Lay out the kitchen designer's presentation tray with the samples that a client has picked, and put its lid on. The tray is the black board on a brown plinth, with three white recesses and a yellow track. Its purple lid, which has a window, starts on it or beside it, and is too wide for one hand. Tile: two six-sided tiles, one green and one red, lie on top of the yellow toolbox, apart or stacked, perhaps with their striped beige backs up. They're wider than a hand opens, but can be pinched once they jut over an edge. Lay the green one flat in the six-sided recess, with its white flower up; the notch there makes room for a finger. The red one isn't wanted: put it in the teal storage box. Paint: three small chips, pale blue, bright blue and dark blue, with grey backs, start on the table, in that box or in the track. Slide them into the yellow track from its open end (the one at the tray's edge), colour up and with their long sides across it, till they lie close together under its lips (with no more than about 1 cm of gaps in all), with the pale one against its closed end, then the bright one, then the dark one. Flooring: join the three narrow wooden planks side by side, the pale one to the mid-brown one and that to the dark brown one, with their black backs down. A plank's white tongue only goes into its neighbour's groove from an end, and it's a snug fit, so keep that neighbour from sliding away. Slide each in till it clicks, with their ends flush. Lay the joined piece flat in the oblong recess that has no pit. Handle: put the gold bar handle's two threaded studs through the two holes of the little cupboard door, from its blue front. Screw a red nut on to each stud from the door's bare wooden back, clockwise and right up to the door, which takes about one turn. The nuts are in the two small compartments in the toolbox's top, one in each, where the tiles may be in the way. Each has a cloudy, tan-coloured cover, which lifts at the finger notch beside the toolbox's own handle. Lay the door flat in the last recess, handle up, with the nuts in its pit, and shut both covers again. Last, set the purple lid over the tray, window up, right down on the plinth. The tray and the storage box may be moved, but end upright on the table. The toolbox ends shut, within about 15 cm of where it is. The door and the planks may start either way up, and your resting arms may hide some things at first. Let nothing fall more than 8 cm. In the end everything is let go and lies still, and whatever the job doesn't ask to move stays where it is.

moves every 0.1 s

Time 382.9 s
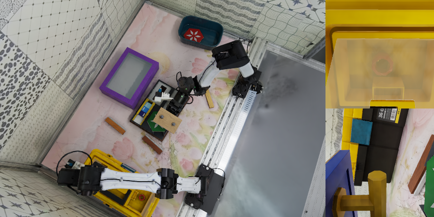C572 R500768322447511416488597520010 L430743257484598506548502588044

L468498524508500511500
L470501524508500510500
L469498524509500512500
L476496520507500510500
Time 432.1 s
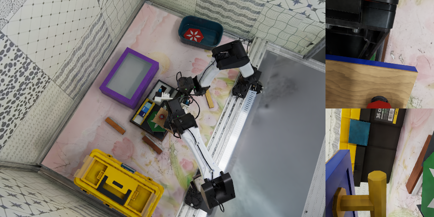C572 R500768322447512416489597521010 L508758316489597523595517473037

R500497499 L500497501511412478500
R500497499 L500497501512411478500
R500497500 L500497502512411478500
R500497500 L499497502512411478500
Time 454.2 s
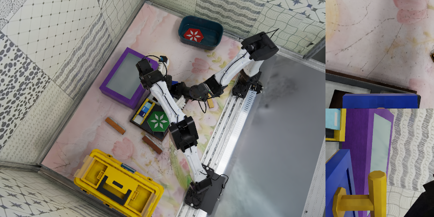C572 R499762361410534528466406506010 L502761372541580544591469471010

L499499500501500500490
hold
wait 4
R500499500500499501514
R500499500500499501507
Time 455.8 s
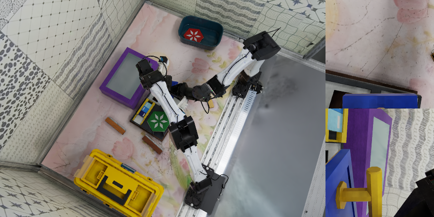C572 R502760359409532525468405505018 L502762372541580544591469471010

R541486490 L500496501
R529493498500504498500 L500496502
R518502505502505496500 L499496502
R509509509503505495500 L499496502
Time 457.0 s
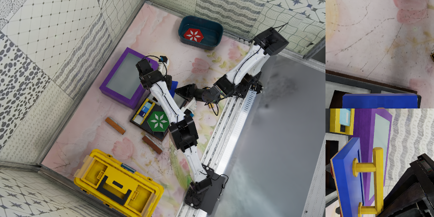C572 R511758357410534527466406506018 L502761372541580544591469471010

R500498500
R500498500
hold
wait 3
R509498507494505499500 L497501501502504506490
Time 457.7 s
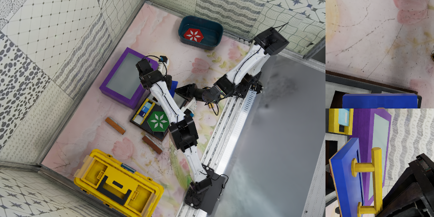C572 R511758357410534527467406507018 L502761373541579545591470471010

R518497515488510499500 L493503503503508511490
R524498528480518498500 L490506505505511516490
R525502538475523497500 L487507506506513519490
R525507543472526495500 L487511507505514520490
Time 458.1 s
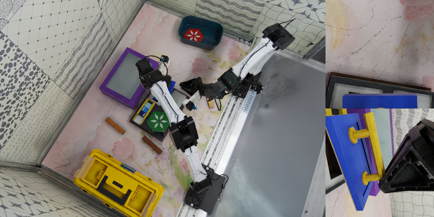C572 R518756365415540534470410530018 L499761374535582546591482462010

R524507545470528495500 L488512507505514521490
R525506542469527495500 L489515507504513519490
R526507539467526495500 L490518507503512517490
R526509538467526494500 L494525504499509512490
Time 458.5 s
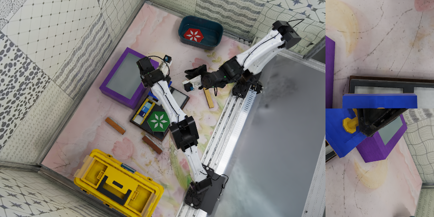C572 R524755380428553544482424563018 L496762376527584547587499451010

R526509537466525494500 L497532501496506507490
R526509534466525494500 L499530500495504504490
R527508532466524495500 L500529499494502502490
R526507530466523495500 L500527499494502501490
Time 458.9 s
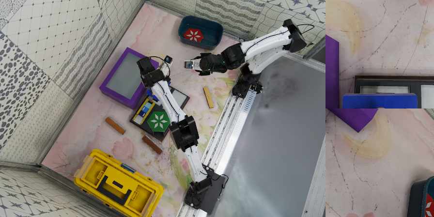C572 R532756395442569544504449586018 L495763376525584547586503448010

R525506529465523495500 L501527499494502501490
R524505527465522496500 L501526499494501501490
R523504525465521496500 L501525499495501501490
R523504522464520497500 L501521499495501500490
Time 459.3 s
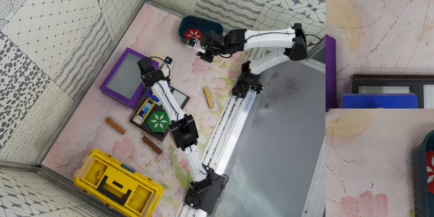C572 R539757408455581537528473592018 L495766376525586545585502448010

R521503522464519497500 L501515499497501500490
R512505507473511498500 L500507499
R504506494482502498500
R498505483489496498500 L500497500
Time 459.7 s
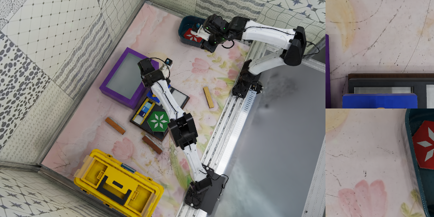C572 R544756416462589525547495588018 L495770376526587542585501447010

R497503487492496499500 L501497500
R497501491495497499500 L500497500
R497501493496497499500 L501498500
R497500495497498499500 L501498500
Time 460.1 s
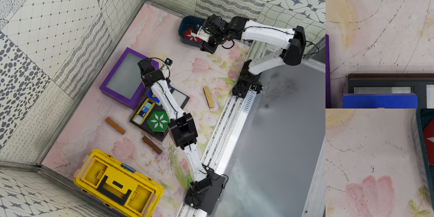C572 R544757414462590519545500589018 L495770376526587542585501447010

R498500497 L500498500
L500497500
L500497500
L500497500
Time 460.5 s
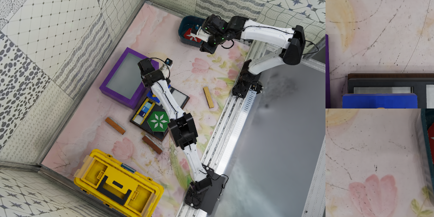C572 R544757413462591518544501590018 L496770376526587542585501447010

L500497500
L500497500
L500497500
L500497500
L500498500
L500498500
L500498500
L500498500
L500498500
L500498500
L500498500
L500498500
L500498500
L500498500
L502499500
L503501501499499499490
L503504501
L503506501498499499490
L502507501
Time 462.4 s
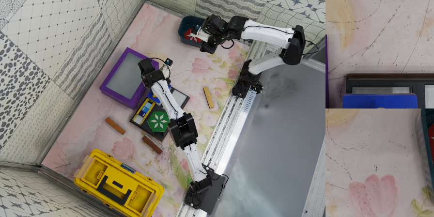C572 R544757413462591518544501590018 L496770376526587542585500447010

L502510501
L502513500497500498490
L502514500497500498490
L502516499496500498490
L503519498495500497490
L503521497494500497490
L503523496493500497490
L503523496494500497490
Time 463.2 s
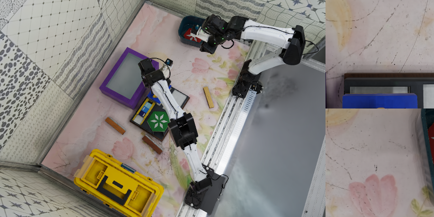C572 R544757413462591518544501590018 L496771375526587541585499447010

L502522497494500497490
L502522498495500497490
L502522498495500497490
L502522499495500497490
L502522499495500497490
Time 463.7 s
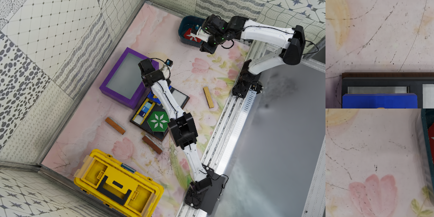C572 R544757413462591518544501590018 L497773375527588539585498447010

L501519499495500498490
L501509499
L500500500500500500490
L500500500
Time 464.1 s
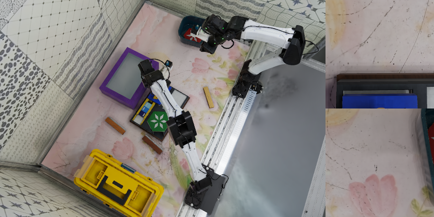C572 R544757413462591518544501590018 L497776375528588538585496447010

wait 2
L500492500501500501490
L499486500503500501490
L499479501504500502490
L499473501505500503490
L499473501505500502490
L499474501505500502490
L499474501505500502490
L499474501505500502490
L499474501505500502490
L499474501505500502490
L499476501505500502490
L499482502504500502490
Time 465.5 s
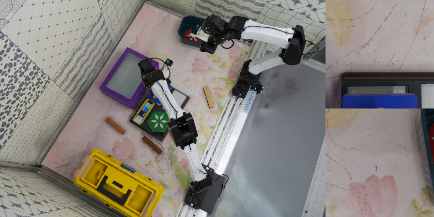C572 R544757413462591518544501590018 L496770375527587541585499447010

L499492502
L499501502
L499505501
L500505501
L500505501
L500505501
L500505501
L499505501
L500505501
L500504501
L500504501
L500504501
L500504501
L500504500
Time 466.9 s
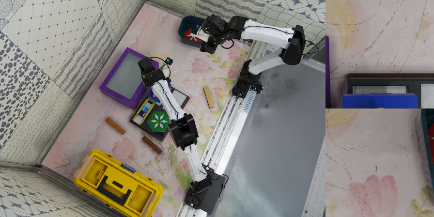C572 R544757413462591518544501590018 L496768375526587542585500447010

L500504500
L500502500
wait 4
L500503500
L500506501
L500508501
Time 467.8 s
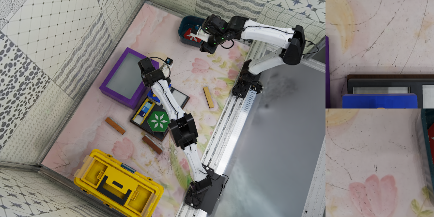C572 R544757413462591518544501590018 L496769376526587542585500447010

L500510501498500499490
L501512499
L501513498497500499490
L501508498
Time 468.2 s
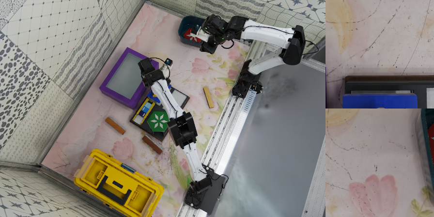C572 R544757413462591518544501590018 L496772376527587541585499447010

L501508498498500499490
L501510497497500499490
L501511497497500499490
L501511496497500499490
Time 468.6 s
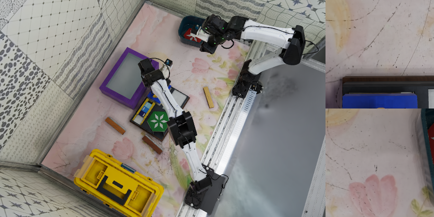C572 R544757413462591518544501590018 L496774376527587540585498447010

L501509495497500498490
L501509494496500498490
L501511493495500498490
L501509493496499498490
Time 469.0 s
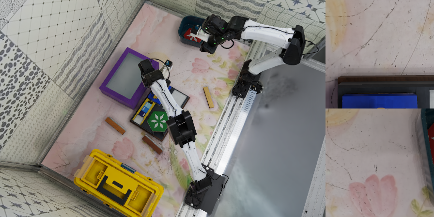C572 R544757413462591518544501590018 L496776376528588538585496447010

L501504494497499499490
L501503495
L501503495
L501503495
L500503495
L501503495
L501503495
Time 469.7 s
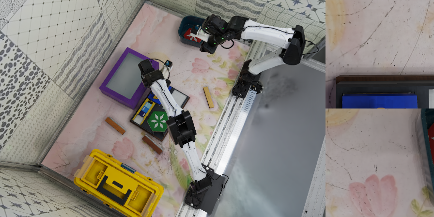C572 R544757413462591518544501590018 L497776376528588538585495447010

L500503496
L500502496
L500501497
L500501497
L500501497
L500501498
hold
L500500500
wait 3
L499500501501500500490
L498500502
L497499503502500501490
L496499504
L497499504
L497499504
L497499504
L497499504
L497499505
L497499505
L498499504
L498499504
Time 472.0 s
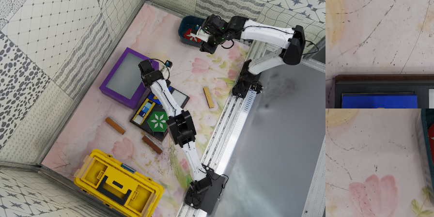C572 R544757413462591518544501590018 L497777375528588537585495447010

L498499503
L498499503
L499499502
hold
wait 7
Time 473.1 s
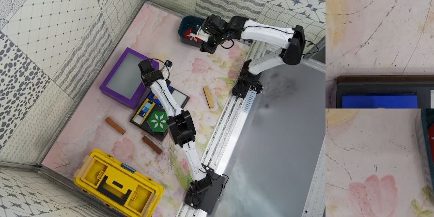C572 R544757413462591518544501590018 L496777376528588538585495447010

L500499501501500501524
L500499501501500501524
L500500501501500501519
L500501498
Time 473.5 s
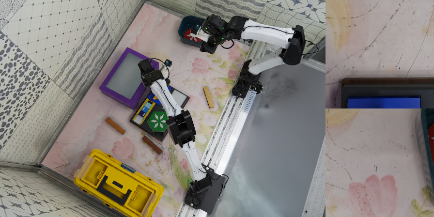C572 R544757413462591518544501590018 L496777377527588539585497447033

L501501496
L501501496
L500489497501500501500
L499476499504500502500
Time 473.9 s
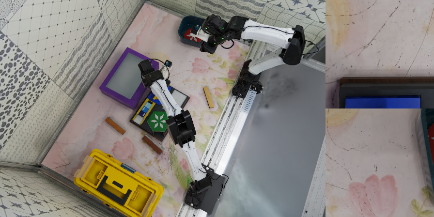C572 R544757413462591518544501590018 L496778377527588539585497447033

L493471490505500503500
L488466481506500503500
L482465473507500503500
L476467471508500503500
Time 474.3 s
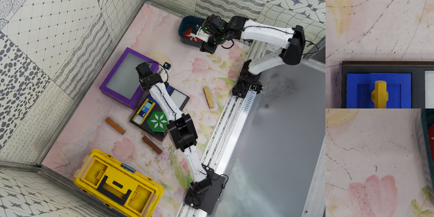C572 R544757413462591518544501590018 L493772370525588541585500448033

L483476481506501502500
L494483493505502501500
L502488501504503500500
L507490503504503499500
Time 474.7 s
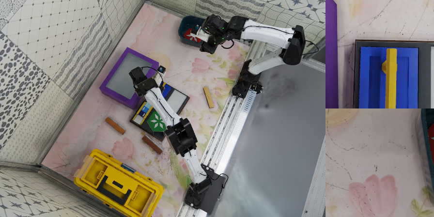C572 R544757413462591518544501590018 L487769365523588543586503449033

L507490503504502499500
L507490503503502499500
L506489503503502499500
L504489503503501500500
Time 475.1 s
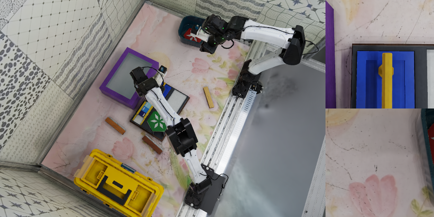C572 R544757413462591518544501590018 L489768366524587544585503448033

L502491502
L500494501
hold
hold
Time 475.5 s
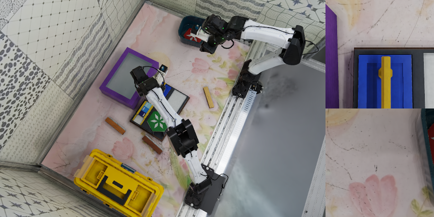C572 R544757413462591518544501590018 L489766366524586545585504447033

L499502500
L499502500
L499502500
L499502500
L499502500
L499502500
L499502500
L499502500
L499502500
L499502500
hold
L499502500
hold
L487488486499492500500
L476473473498484500500
L467460461497477500500
L460449452497473501500
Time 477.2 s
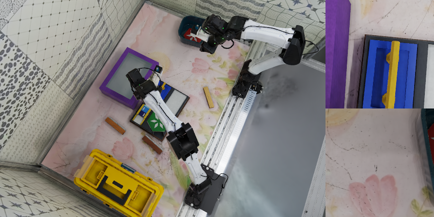C572 R544757413462591518544501590017 L483759360518586548591504459033

L461449450497472501500
L464455451496473500500
L466461452495473499505
L465462452496473499505
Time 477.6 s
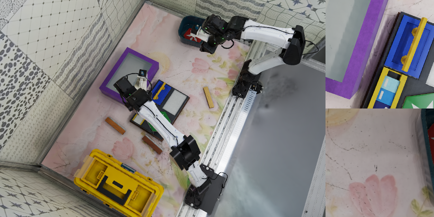C572 R544757413462591518544501590017 L470745347504587550599504486036

L465464451496472499500
L466465450497472500500
L466467450497472500500
L467470450498472500500
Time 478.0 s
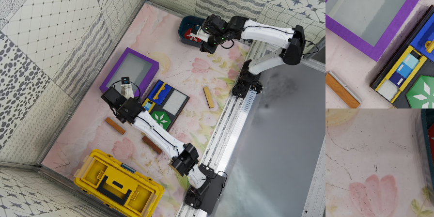C572 R544757413462591518544501590017 L458736333491588547599503514038

L466473451498472500500
L467475451498472500500
L467477451499472501500
L466481452499472501500
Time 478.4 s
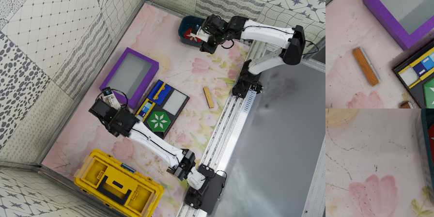C572 R544757413462591518544501590017 L448728320478587544593504537038

L466487452499471500505
L465487453499471500505
L464493454500471500500
L463500455500472499500
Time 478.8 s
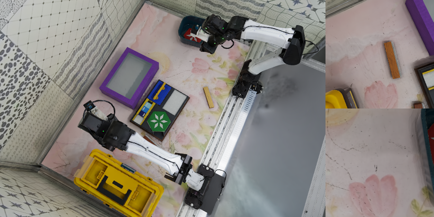C572 R544757413462591518544501590017 L436722304463585537576505565042

L462508454499472498500
L459508455500471500500
L459509456501471500500
L459509455501471502500
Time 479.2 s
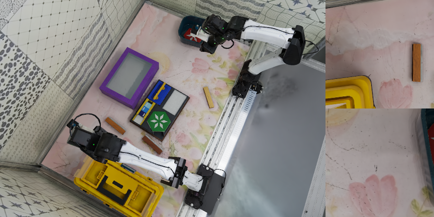C572 R544757413462591518544501590017 L427723292457586528558503581042

L456511456502471503500
L456512455502471504500
L457516458501473503500
L460519460501474502500
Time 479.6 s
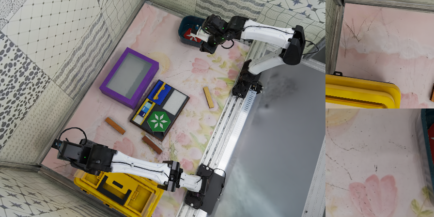C572 R544757413462591518544501590017 L415726277449584517532500595042

L471527471499481497500
L481532479498486494500
L499527482496491491500
L515524480496493488500
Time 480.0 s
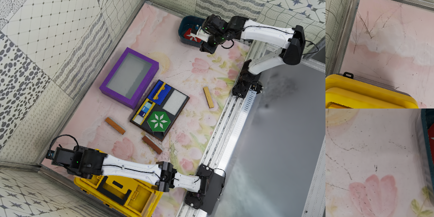C572 R544757413462591518544501590017 L411734272452587511520499598042

L527520475495494484500
L536520471494494481500
L537520471494494480500
L537524472493494478500
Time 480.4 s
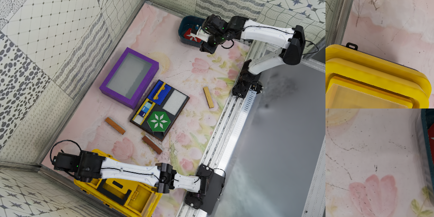C572 R544757413462591518544501590017 L419739267467594507516498599042

L531527476494495481500
L526531480494496483500
L519532485495497486500
L514524487495497489500
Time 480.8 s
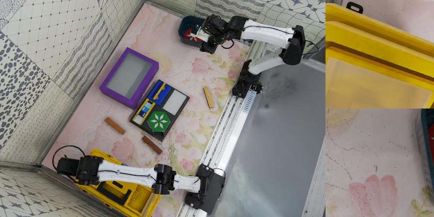C572 R544757413462591518544501590017 L426747264481598504514498599042

L508512489496498495500
L505507490497498497500
L505506490497498497500
L503502491497498499500
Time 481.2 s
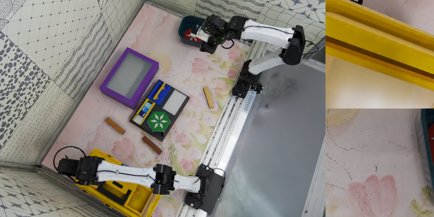C572 R544757413462591518544501590017 L427750263485599504513498599042

L502501491497498499500
L502501491497498499500
L502501491497498499500
L503501493497499499500
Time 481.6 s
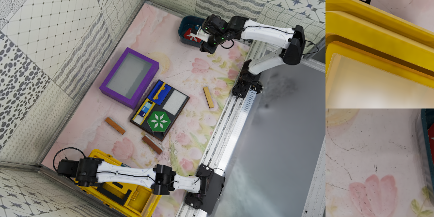C572 R544757413462591518544501590017 L427750262485599502512500599042

L503501497
L503501499
L502500500
L502501500
L503484499500500503500
L503469497501500507500
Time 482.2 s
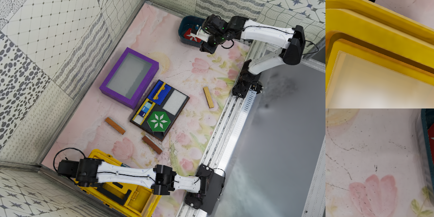C572 R544757413462591518544501590017 L428750261485599500511501599042

L515459483502499508500
L525452470503497510500
L536453459503496509500
L540459458503496508500
